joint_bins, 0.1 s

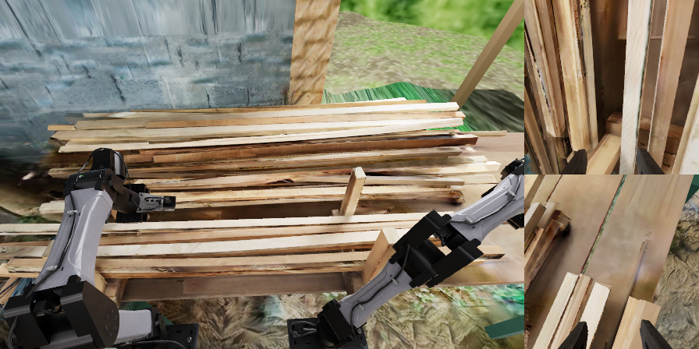R joints -65 119 130 -65 3 2, 213 -703 246, 21 -53 -82, -93 -37 1, 45. L joints 11 77 76 -66 8 100, 299 270 198, 39 -5 -92, -92 0 -39, 41. Camera -122 -49 807, 66 -3 -75, -4 -100 0

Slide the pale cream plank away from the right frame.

done
